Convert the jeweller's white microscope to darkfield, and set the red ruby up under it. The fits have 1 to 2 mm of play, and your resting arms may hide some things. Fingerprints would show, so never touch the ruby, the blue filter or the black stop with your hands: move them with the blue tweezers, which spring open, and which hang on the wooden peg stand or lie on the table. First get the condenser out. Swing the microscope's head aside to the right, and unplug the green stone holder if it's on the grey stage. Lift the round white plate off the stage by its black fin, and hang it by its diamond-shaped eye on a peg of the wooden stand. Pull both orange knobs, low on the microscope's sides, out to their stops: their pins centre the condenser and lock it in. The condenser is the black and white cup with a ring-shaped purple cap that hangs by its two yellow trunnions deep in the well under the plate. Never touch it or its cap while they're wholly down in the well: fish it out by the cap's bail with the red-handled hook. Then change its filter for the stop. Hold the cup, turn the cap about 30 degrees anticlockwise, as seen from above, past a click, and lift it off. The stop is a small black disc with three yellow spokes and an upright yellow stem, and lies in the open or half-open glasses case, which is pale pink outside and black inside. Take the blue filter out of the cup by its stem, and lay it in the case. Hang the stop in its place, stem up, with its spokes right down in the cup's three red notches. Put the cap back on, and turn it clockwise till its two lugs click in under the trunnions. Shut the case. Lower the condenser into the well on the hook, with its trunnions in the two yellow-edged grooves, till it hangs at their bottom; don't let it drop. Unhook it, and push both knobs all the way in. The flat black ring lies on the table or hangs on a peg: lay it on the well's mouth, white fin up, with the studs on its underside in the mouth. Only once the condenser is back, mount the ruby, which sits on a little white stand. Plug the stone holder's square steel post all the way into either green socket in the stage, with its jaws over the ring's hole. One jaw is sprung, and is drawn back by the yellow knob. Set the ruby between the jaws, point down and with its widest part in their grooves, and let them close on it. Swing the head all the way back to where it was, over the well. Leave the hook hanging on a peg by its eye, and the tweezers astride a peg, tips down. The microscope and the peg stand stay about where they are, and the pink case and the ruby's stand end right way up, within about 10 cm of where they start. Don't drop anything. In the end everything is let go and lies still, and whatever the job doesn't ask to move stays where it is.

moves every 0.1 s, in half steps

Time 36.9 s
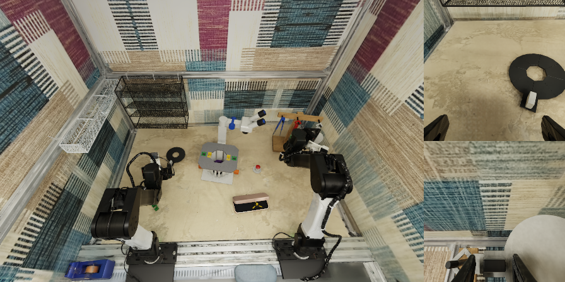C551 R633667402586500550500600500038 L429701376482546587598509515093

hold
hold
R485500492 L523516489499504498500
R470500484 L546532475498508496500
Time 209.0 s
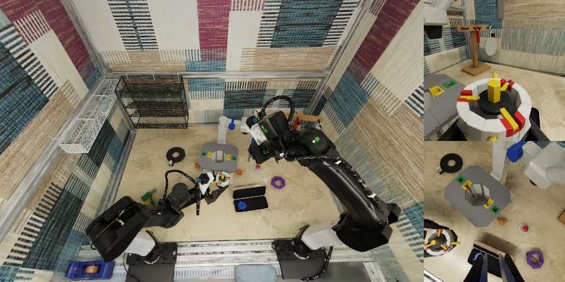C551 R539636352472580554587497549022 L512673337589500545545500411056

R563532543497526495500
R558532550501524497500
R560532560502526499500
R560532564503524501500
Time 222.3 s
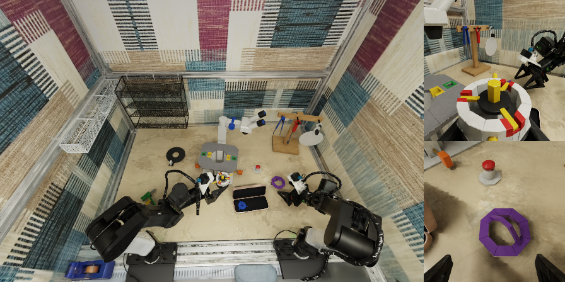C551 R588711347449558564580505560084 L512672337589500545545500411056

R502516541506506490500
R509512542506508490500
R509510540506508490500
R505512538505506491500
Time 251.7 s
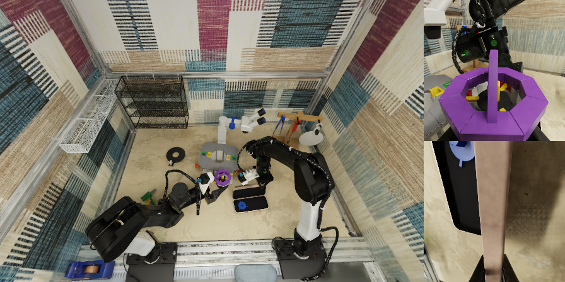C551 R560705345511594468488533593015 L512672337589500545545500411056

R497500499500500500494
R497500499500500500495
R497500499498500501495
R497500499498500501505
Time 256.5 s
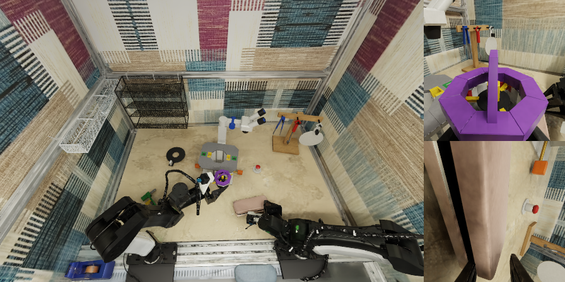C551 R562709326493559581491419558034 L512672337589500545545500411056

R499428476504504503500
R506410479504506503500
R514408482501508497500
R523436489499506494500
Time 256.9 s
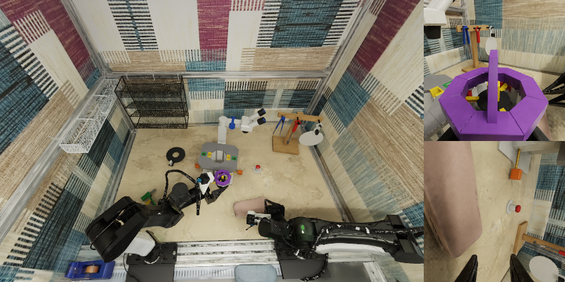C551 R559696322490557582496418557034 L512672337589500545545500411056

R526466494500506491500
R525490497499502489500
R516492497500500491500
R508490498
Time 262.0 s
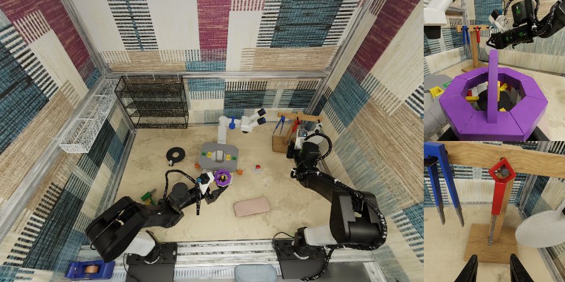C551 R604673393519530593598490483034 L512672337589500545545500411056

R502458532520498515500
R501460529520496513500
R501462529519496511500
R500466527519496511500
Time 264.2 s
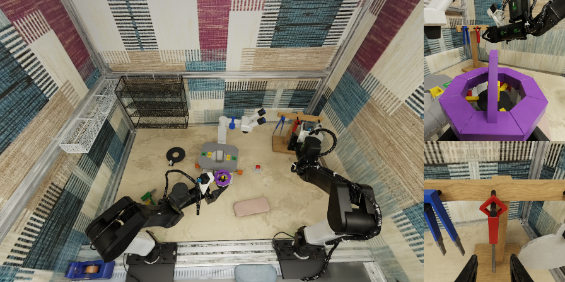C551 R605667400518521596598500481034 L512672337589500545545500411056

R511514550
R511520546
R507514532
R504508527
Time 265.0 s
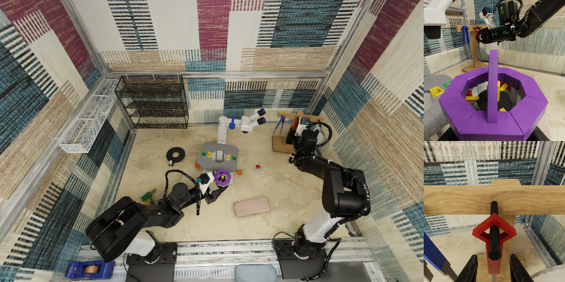C551 R607669411518522596598500481034 L512672337589500545545500411056

R506510517
R504508518
R504508513
R502508508
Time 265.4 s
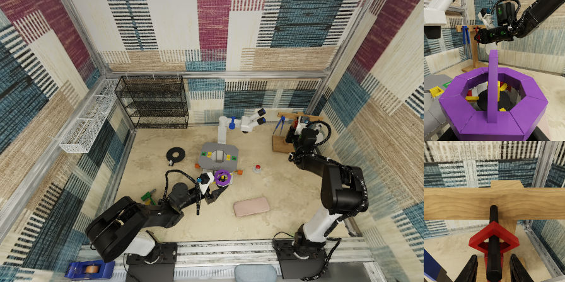C551 R608670413518522596598501481034 L512672337589500545545500411056

R502506504
R501506502500498500491
R501506502500498500491
R503506501500498500482
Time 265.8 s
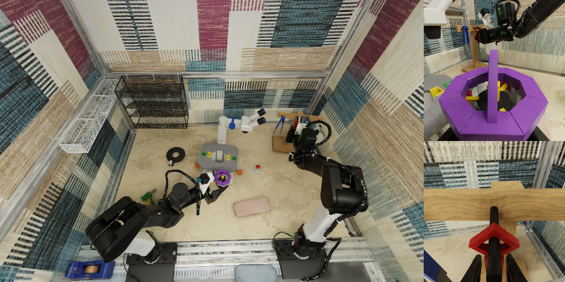C551 R608670413518521596598501482023 L512672337589500545545500411056

R503508501500500500483
R500506500500500500487
R502506499499500498493
R501506497497500499494
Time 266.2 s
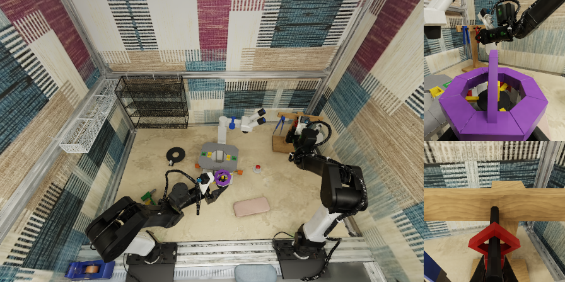C551 R608670413517521596598501482014 L512672337589500545545500411056

R501506497497500499494
R501504497
R501504497
R501506497
R501506497
R501504497
R501506497
R501504497
R499504498
R499504498
R499504498
R499504498
R499504498
R499504498
R499504498
R499504498
R499504498
R499504498
R499504498
R499504498
R499504498
R499504498
R499504498
R499504498
R500504500
R502504499
R502504499
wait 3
R499498494
R498490487
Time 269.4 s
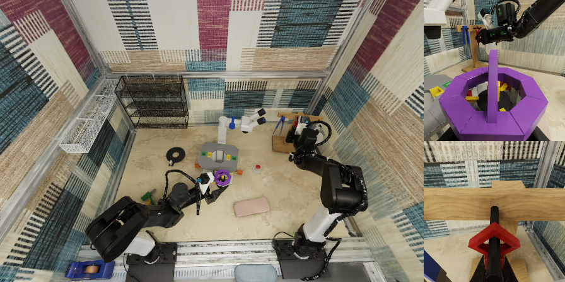C551 R608670413517522596598500483014 L512672337589500545545500411056

R498488477
R496488469
R492484457
R490482452507500501490
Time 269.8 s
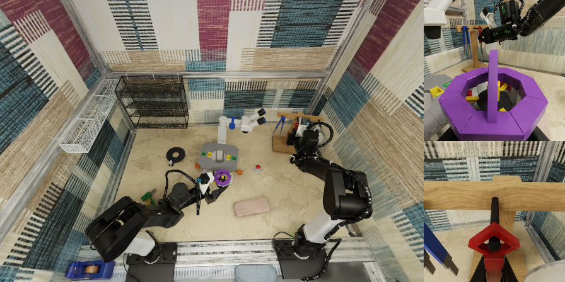C551 R607669408516524596599500483014 L512672337589500545545500411056

R476474445507500501490
R460468441507498501490
R447438450513496500490
R435410458520492499490
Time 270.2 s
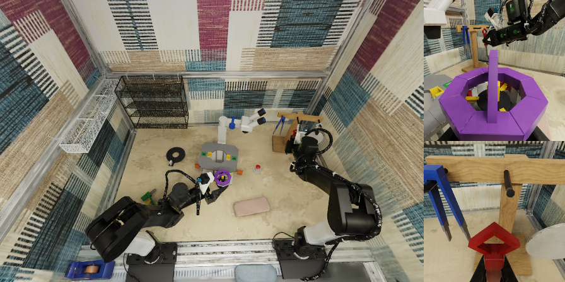C551 R601670397514529595599499486014 L512672337589500545545500411056

R439406465521494501490
R441418462517494503490
R440430460512494503490
R439436456512494503490
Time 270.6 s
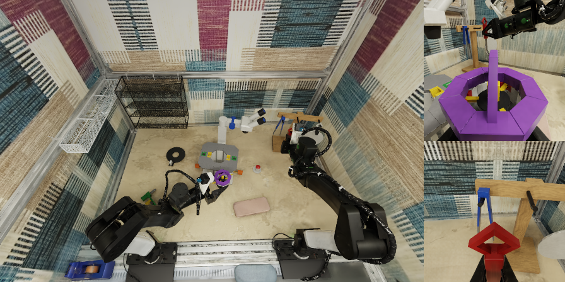C551 R590661391508526596600498492014 L512672337589500545545500411056

R459446471513496505490
R460448468513496505490
R455448466512496505490
R441440456512492507490
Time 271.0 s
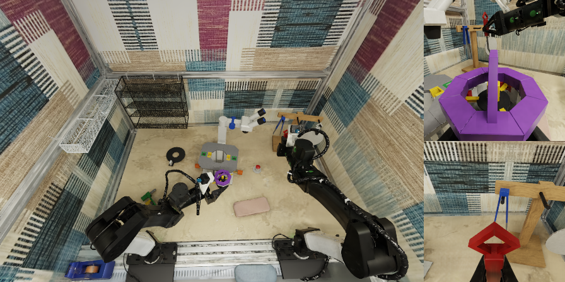C551 R581657384503527596600497497014 L512672337589500545545500411056

R454442469515494508490
R460442468515496508490
R456444468514496506490
R440438458514492506490
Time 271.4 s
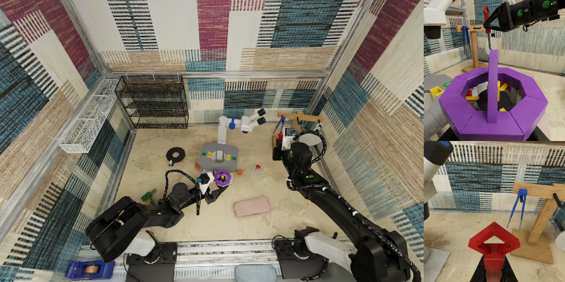C551 R573654377497528596600497504014 L512672337589500545545500411056

R455436471515496508490
R462432472516498510490
R456426470517498512490
R441412462520494513490
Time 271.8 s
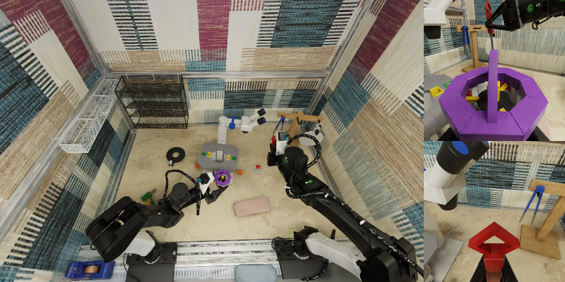C551 R564653370492530595599495510014 L512672337589500545545500411056

R456410475520496515490
R461410475520498515490
R456416470519498515490
R440412460516494514490
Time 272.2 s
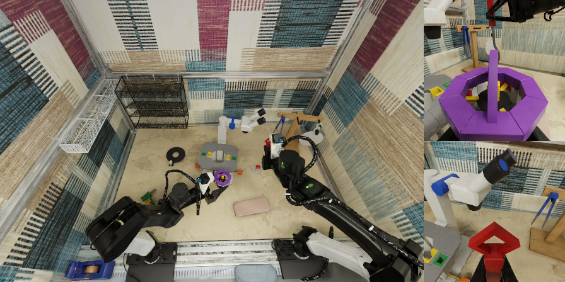C551 R555648364485529594598494517014 L512672337589500545545500411056

R459416471517498516490
R464414473518500518490
R460420468516500519490
R442414459515496517490
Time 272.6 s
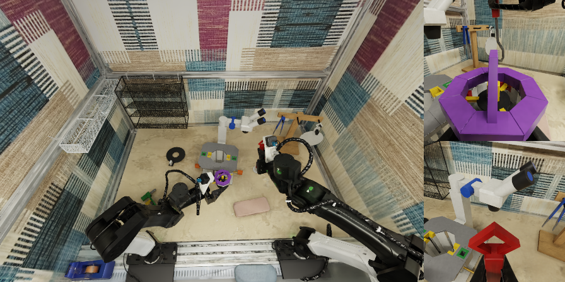C551 R547643357479528594597494523014 L512672337589500545545500411056

R460420473514500520490
R462422476514502520490
R456432475511500517490
R439428461511494517490
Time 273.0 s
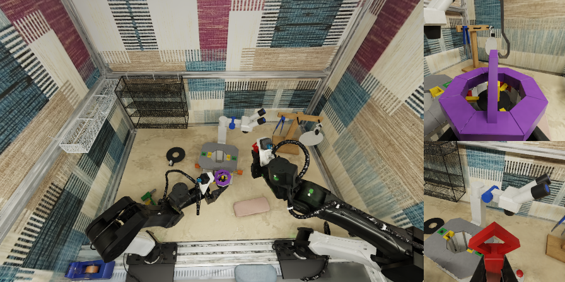C551 R538637351474527593596494529014 L512672337589500545545500411056

R456432475510498520490
R459432475510500520490
R453432472507500519490
R436428460507494519490
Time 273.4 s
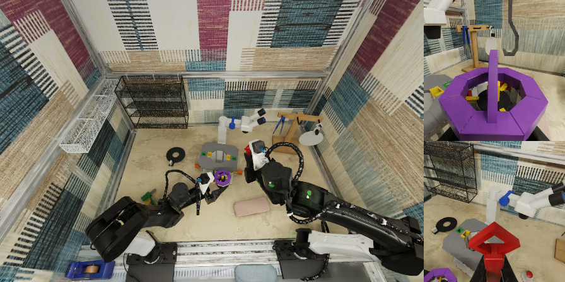C551 R530633344468526591594493535014 L512672337589500545545500411056

R430428456507492519490
R435430458505494520490
R445436465505496520490
R448442467505498520490
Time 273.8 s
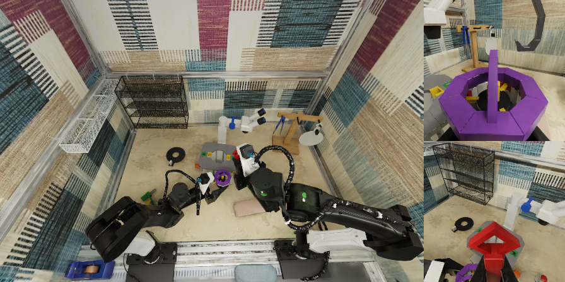C551 R519627336460526588590493543014 L512672337589500545545500411056

R453448472503498521490
R464452482503500521490
R474464493503502521490
R481476498503504521490
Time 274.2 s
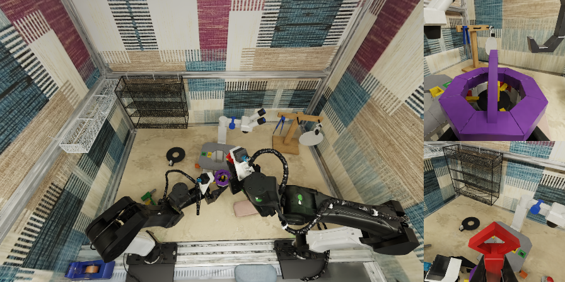C551 R515626333458526587589493545014 L512672337589500545545500411056

R483486502503504521490
R481494502503504521490
R484496503503504521490
R485492505504504522490
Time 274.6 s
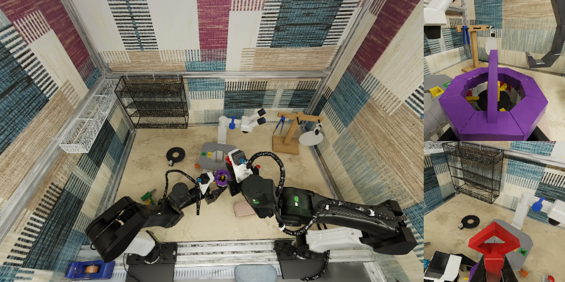C551 R514630333458526587589492545014 L512672337589500545545500411056

R487486504502504523490
R487482504502504523490
R487480506503504525490
R488482508503504525490
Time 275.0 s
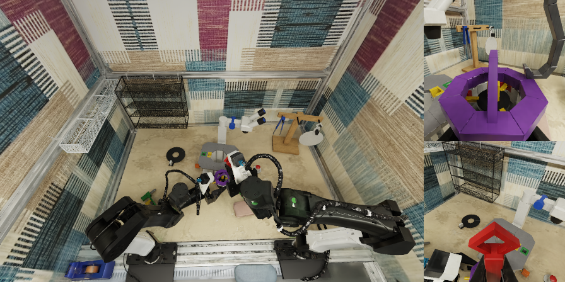C551 R513632333458526587589493545014 L512673337589500545545500411056

R486482509504504522490
R486480507503502521490
R488478508503502521490 L499496498
R487480506502502519490 L499494498
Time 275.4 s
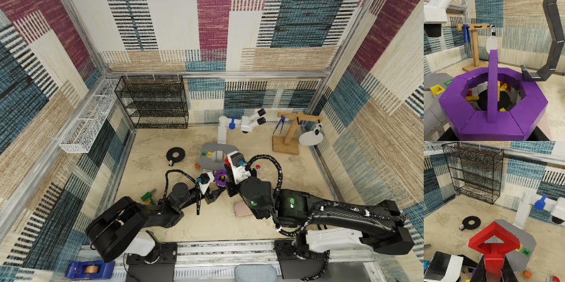C551 R513632333458525587589494545014 L512673338589501545545500411056

R489480505502502519490 L499496498
R488480503502502517490 L499496498
R488480503502502517490 L499496498
R489480505502500517490 L499496498
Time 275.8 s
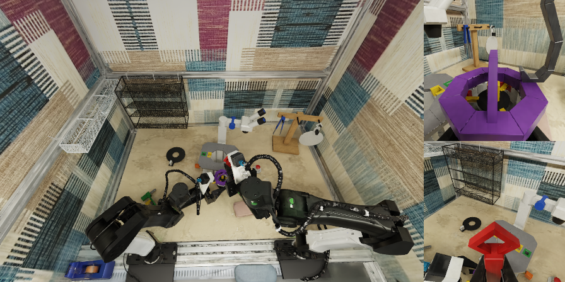C551 R513632334458524587589495545014 L512673338589500545545500411056

R491480504503500514490
R493484504502500513490
R493490499502500508490
R495496498
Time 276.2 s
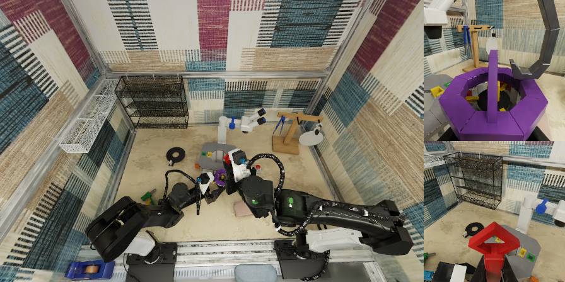C551 R512629334457520588590500544014 L512672338589500545545500411056

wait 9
R501500502
R500500504
R498500505
R496502506
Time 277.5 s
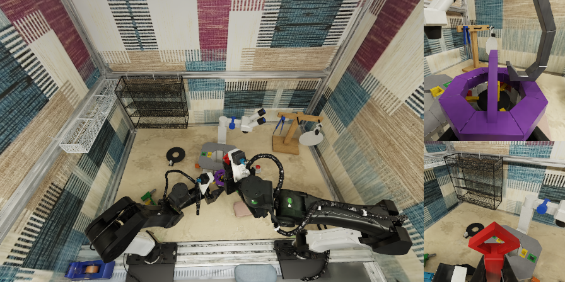C551 R511630334457520588590500544014 L512672337589500545545500411056

R496500506
R496498506498498501490
R496496506
R495496504
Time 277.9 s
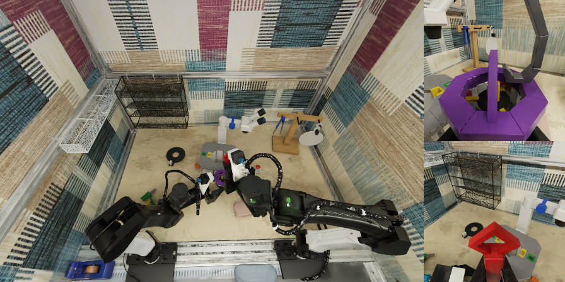C551 R511630335458521588590500543014 L512672337589500545545500411056

R493496504
R492494506
R489494510
R490492512
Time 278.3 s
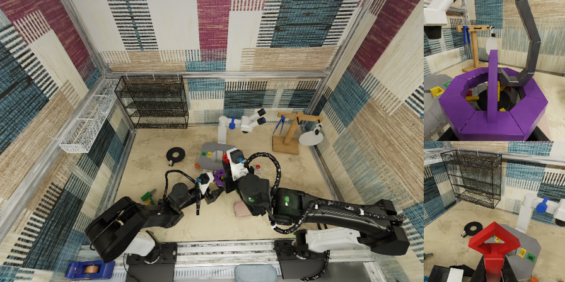C551 R511631336458522588590499543014 L512672337589500545545500411056

R487488511
R487484511500496504490
R486484513500496504490
R487482515501498506490 L502496499
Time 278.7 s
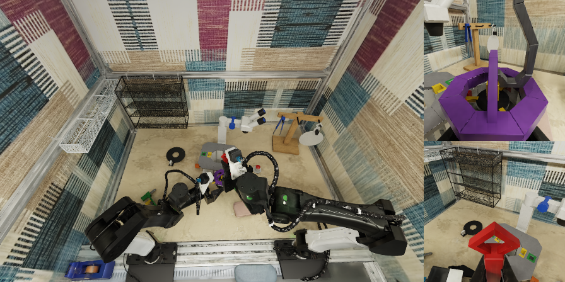C551 R510633338458523588590499543014 L511673338588501547547499412056

R487478515501496506490 L504494498
R487476515503498505490 L505492496
R488476512503498505490 L505490493503506496500
R489476510504498507490 L507490492504506498500
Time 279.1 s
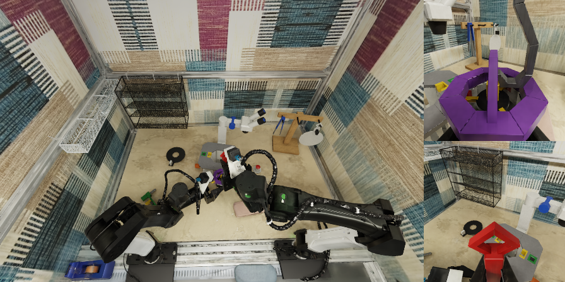C551 R510633338458523588590499543014 L511674339588502548548499412056

R491472509504498507490 L507492492504506498500
R493466508504498507490 L507492492504506498500
R494462505502498508490 L507490492504506498500
R494458505502498508490 L507492492504506498500
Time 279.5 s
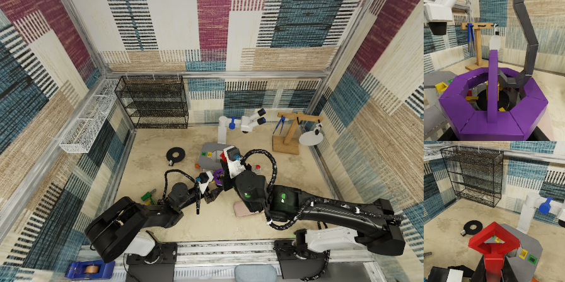C551 R509632338458524587590498544014 L511673339588501548548499412056

R494460505502498508490 L507494492502506499500
R496464506503500510490 L505496493
R496466506503500510490 L506500495
R497466508503500510490 L506500495
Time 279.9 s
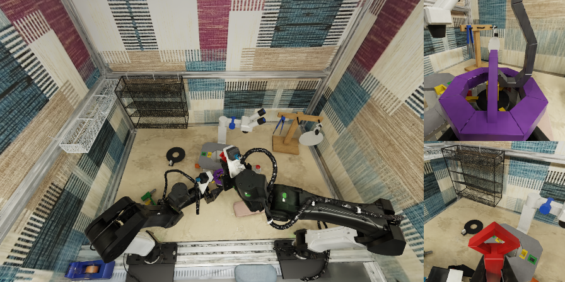C551 R509632338457524587589498545014 L511673338588500547547499412056

R497466508504500509490 L505500496
R497466508504500509490 L505500496
R495468509503502512490 L505500496
R497470508503502512490 L503502496
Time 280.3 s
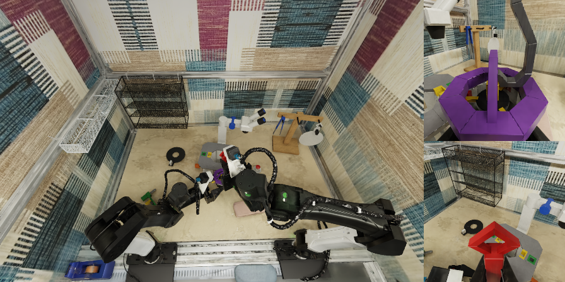C551 R509631338457524587589497545014 L511672338589500546546499411056

R497470508503502512490 L503502496
R499480503503500505490 L503502496
R500490500502500504490 L503502496
R503496496500500500490 L503502496
R504496498
R503492496
R505488496
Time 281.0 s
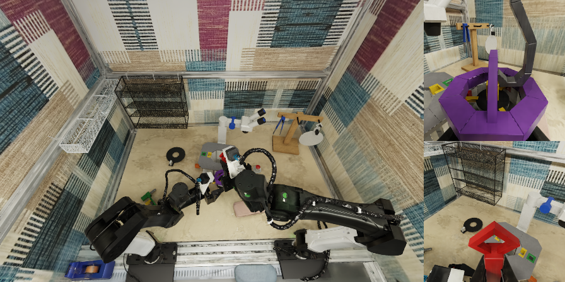C551 R509632338457526587589496545014 L512673337589501545545499411056

R506484495504502507490 L499496503
R507482492504502509490 L497494504
R509480491503502512490 L498494505
R511480490504502513490 L498496505
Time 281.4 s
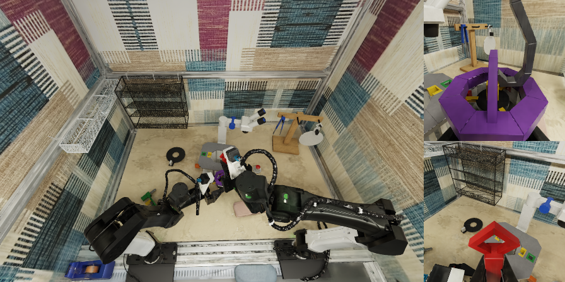C551 R510632337457525587589496545014 L512672337590501544544499410056

R511482490504502513490 L497500508
R508482489505502515490 L495502509
R507482492504502513490 L494502510
R505484496503500512490 L494502510500494500500
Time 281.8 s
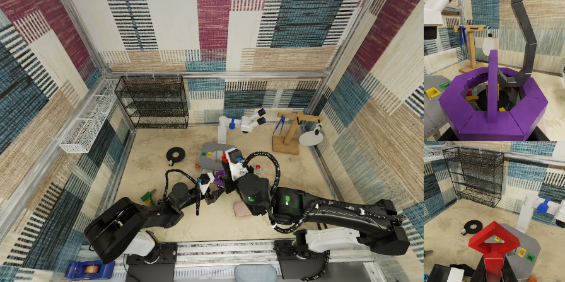C551 R511631336457523588590497544014 L512672336590500543543500410056

R503484496503500510490 L494504510
R503486496503500510490 L494506510
R503486496502500508490 L494506510
R503488496502500508490 L495506509
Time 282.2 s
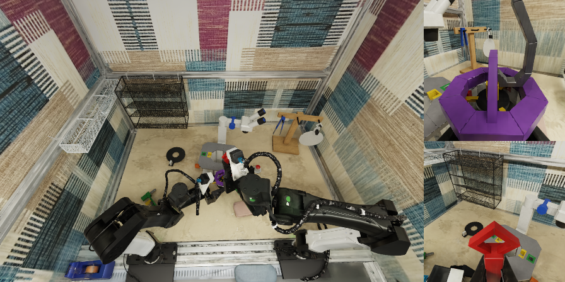C551 R511630336457521588590499544014 L512671336590499543543500410056

R501492497 L495508509
R501496497 L495510509
L496510506
L496510506
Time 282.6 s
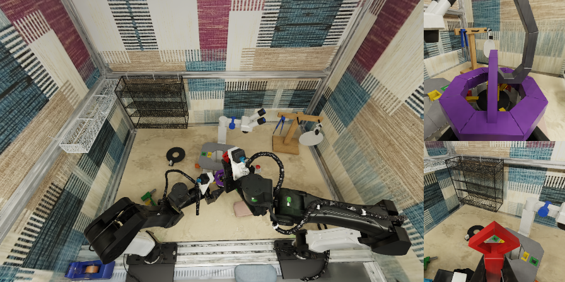C551 R510628335456519588590502544014 L512671337590498543543501410056

R504506498 L498510505
R504506500 L498510505
R502506499 L497508504
R502506499 L497508504
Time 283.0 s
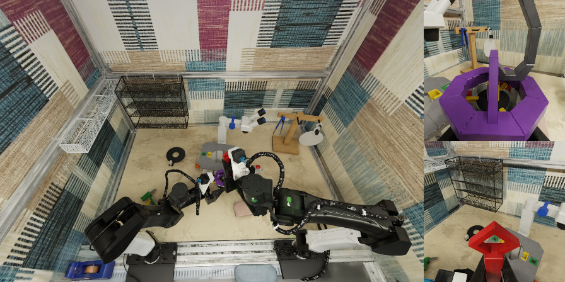C551 R511628335456519588590502544014 L512672337590499544544501410056

R502506499 L499506503
R502506499 L500506500
L500504500
L500504500
